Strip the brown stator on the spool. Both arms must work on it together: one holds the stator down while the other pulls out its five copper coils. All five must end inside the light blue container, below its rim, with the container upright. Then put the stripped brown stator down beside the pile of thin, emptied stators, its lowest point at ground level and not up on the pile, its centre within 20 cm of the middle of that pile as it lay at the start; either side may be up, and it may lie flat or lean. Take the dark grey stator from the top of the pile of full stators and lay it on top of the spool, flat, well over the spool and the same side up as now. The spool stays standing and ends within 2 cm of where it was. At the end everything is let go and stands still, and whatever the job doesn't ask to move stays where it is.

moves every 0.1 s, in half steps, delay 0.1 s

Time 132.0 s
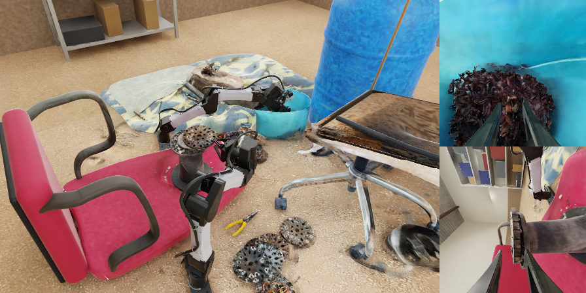C539 R496693504431499573504600505034 L598744631570564532540502409031

R482496503500496500500 L498506502
R484496504 L498506502
R483496505500496500500 L498506502
R482496503500496500500 L498506502
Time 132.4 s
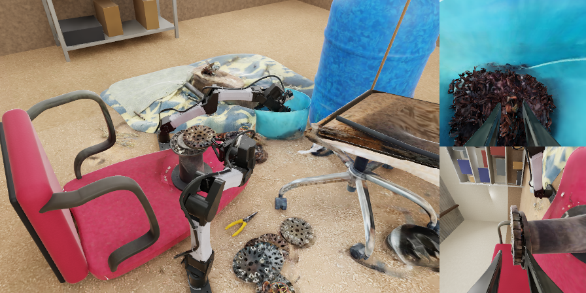C539 R494693504430499571504600505034 L598744631570564532540502409031

R484496502 L498506502
R484498502500496500500 L498506502
R482500503 L498506502
R484500504500496500500 L498506502
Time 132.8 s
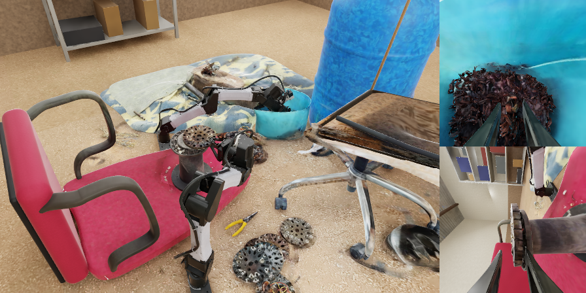C539 R492693504429499570504600505034 L598744631570564532540502409031

R490500504 L498506502
R494500503 L498506502
R496500503 L498504502
R496500503
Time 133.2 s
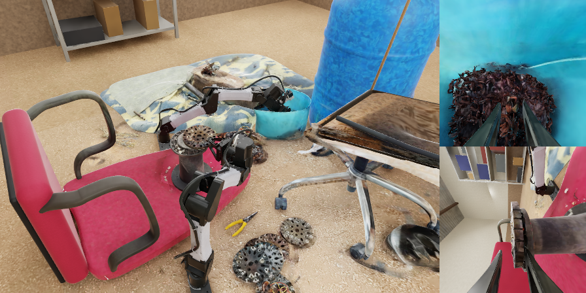C539 R491693504428499569504600505034 L598745632570564532540502409031

R496500503
R496500503
R496500503
R496500503
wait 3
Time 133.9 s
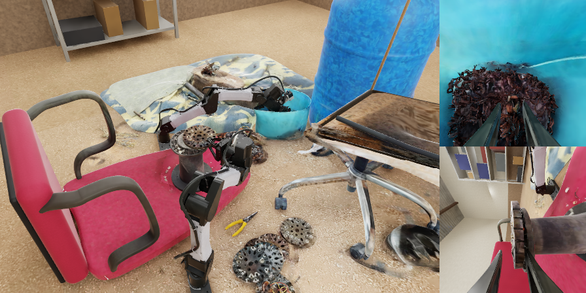C539 R491693504428499569504600505034 L598746632570564532541502409031

hold
R502500502500500500467
R500500502500500500467
R500498502502500500489
R500498502502500500489
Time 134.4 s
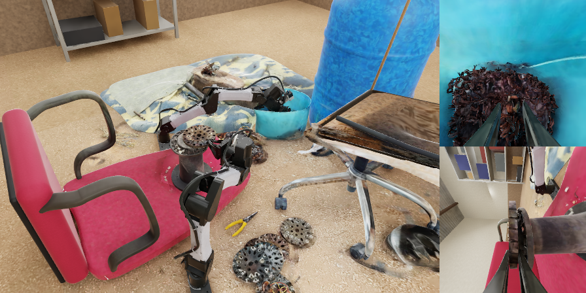C539 R490693504428500569503600504012 L598746632570564532541502409031

R500500502500500500489
R500490500502500500490 L498482498502500498500
R500480498504500497490 L496468499501500496500
R497454496507500495490 L491424495504502489500
R497428492513500492490 L489374494505502483500
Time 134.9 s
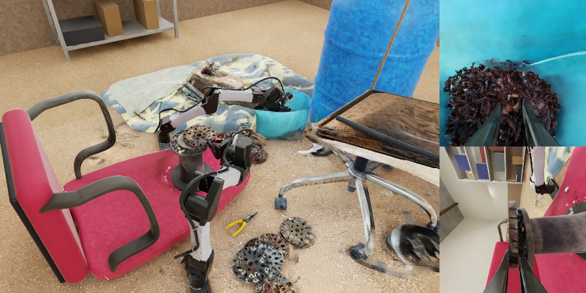C539 R491693504427500569503600503012 L597748632569565532541503409031

R496402486522502488490 L484326490508502476500
R496406484524502486490 L489348492509500478500
R495382481530502483490 L484350488509500480500
R509370466531504479490 L472378488506500485500
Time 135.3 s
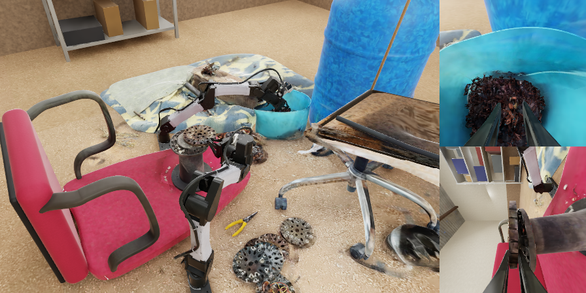C539 R491692505428502569501600498012 L596731632574559533541500409031

R523360454534508474490 L462380488502502486500
R522364448536506472490 L461380486500502484500
R541374437534510468490 L448392480489504483500
R550388430529512467490 L434420476480506487500
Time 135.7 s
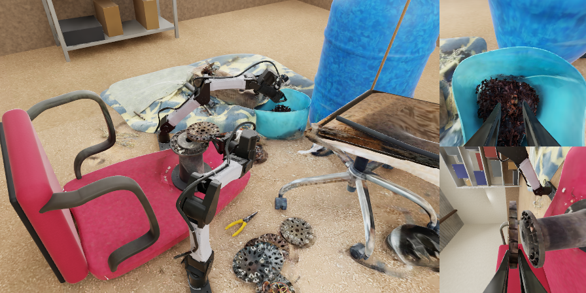C539 R495686503431505572502600495012 L591719631576556533541499409031

R553396425531510465490 L425444471474506490500
R553398423532510461490 L419448474470506488500
R546398420534506460490 L415452475468506489500
R540398419536502458490 L415456475466508489500
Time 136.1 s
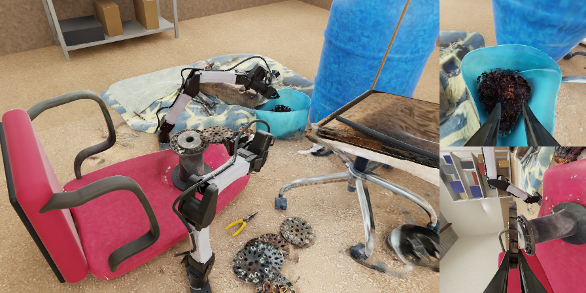C539 R508685496443516580504599484012 L579714628578557525539487409031

R536400420536500460490 L416458470464508489500
R536404421537496462490 L416464468462510490500
R538414429534496468490 L418468466464510489500
R543424437534498470490 L418472464464510489500
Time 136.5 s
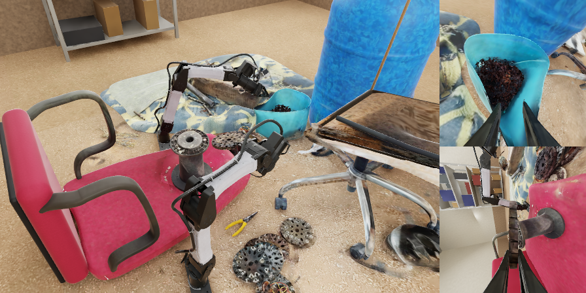C539 R519682484454529584514596475012 L565712625580559513537470412031

R545428440534500472490 L415476463462512490500
R542426443535502476490 L418480464462512490500
R542424445535502478490 L417484462462512492505
R540426447535506480490 L417490460462512492505
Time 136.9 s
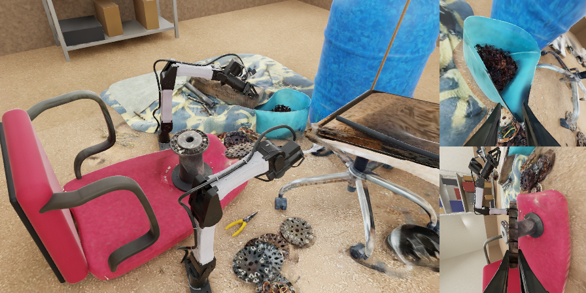C539 R530684473465540585522591466012 L551712621582557500533453418032

R541428451537508480490 L419492460464514491500
R541432451536510482490 L421496460464514491524
R539434451532512485490 L421500458464514491524
R540436455532512485490 L422504455463516494511
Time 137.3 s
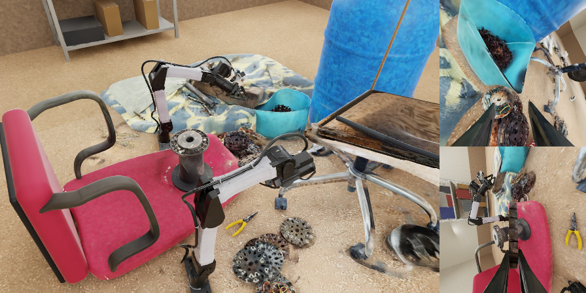C539 R540686462478547585527587459012 L537714617583554487529438427053

R542440457530514485490 L424510455463516494511
R542444457529514489490 L426514455463518494510
R542446459529514489490 L426518455463518494505
R543452461527516492490 L430522454463518494500
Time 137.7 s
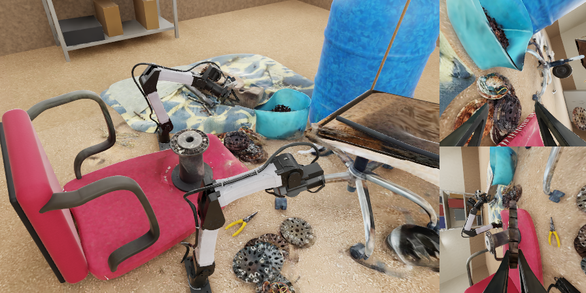C539 R549689452491553584527582451012 L524718613583549474525425438069

R544456461527516494490 L434528452463520494500
R543456465525516494490 L438532453463520496500
R545462465526516496490 L444538452463522498500
R545466465524518498490 L448542451463522496500
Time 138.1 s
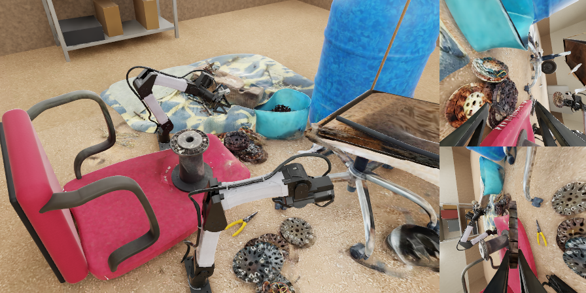C539 R558694441501559581521579442012 L514726608582542461520415452069

R545464467524516496490 L452544455465522495500
R546470469524516498490 L461548456465522499500
R548474470524516498490 L469550458465522499500
R544476473524516498490 L473556460464522504500
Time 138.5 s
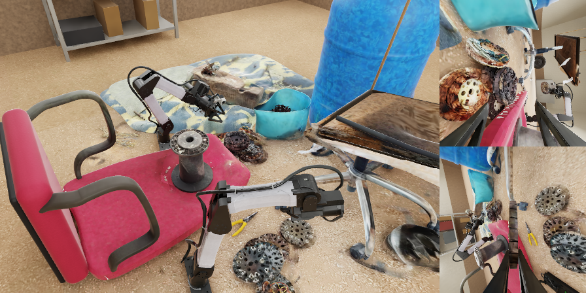C539 R566700432507565576511575435012 L508735603580532448514408464069

R547482475522516497490 L478552465466520505500
R547488475522516497490 L485542470470516505500
R543490477522516499490 L490534473475514506500
R540500482520514499490 L490534477475512508500
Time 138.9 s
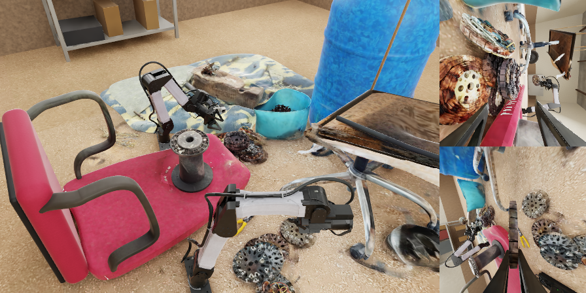C539 R573708423511570571504571429012 L506743599576524439511404475069

R536510484520514499490 L495530479479512507500
R533516489520512499490 L495528479481512507500
R521530493521512503490 L495520481485510506500
R518540497519510505490 L493516483487508506500
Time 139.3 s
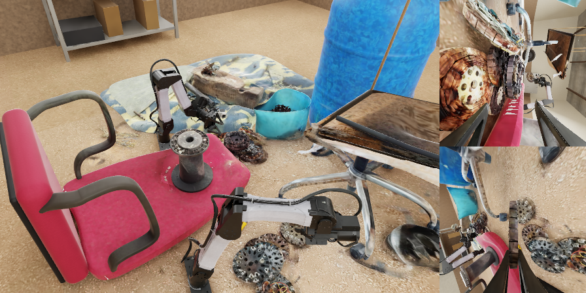C539 R579716417515574565500566425012 L506748598574520435511402483069

R514540500519508505490 L495510483488508504500
R510542502517506505490 L496508484490508504500
R509544505517506505490 L494506485493508505500
R504522510521506503490 L494502487494508503500
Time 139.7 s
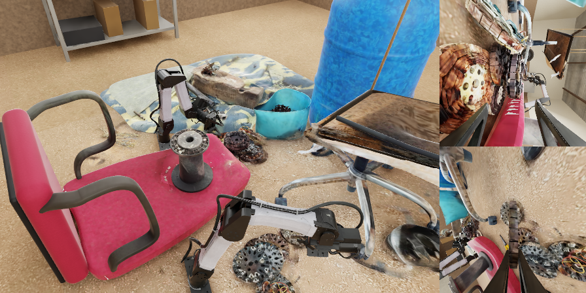C539 R582730414513579560496561421012 L506750597573518434512402487069

R500510512521506503490 L496500486496506501500
R498502512520506501490 L496500488498506500500
R502502512520506501490 L496502488498506502500
R500506512519506503490 L496502488498506502500
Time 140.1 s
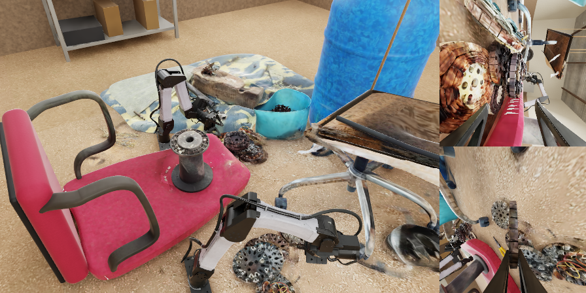C539 R581738412511582557494557418012 L505750597573518433513402488069

R498508510519506503490 L498498490500506498500
R498506510519506503490 L500496490502506498500
R498498514520506501490 L498498490500506498500
R500494514520506501490 L500496490500506498500
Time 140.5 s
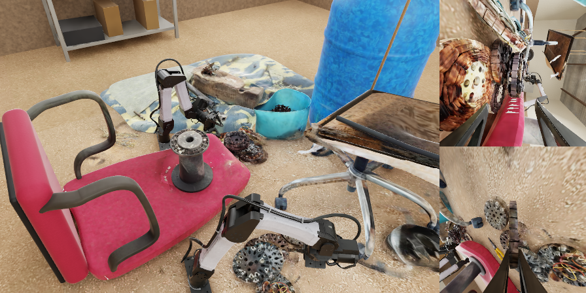C539 R581743410508584553492554416012 L505750597572518433514402489069

R502490516522506499490 L500496490501506496500
R502490516522506501490 L500496490502506498500
R500492516522506501490 L498498490500506498500
R500492516522506501490 L498498490500506498500
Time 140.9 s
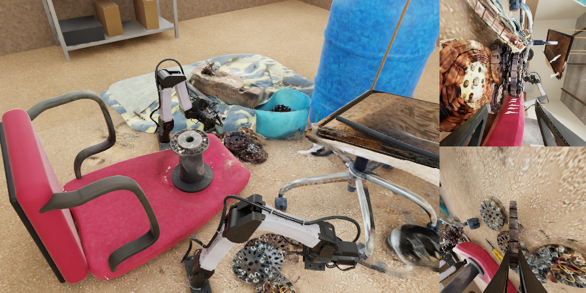C539 R580746410507585552491552415012 L505750597572518433514402488069

R500490514520508499490 L500496490502506498500
R500488516522506499490 L498498490500506498500
R500488516522506499490 L498498490500506498500
R501486518520506499490 L500496490500506498500
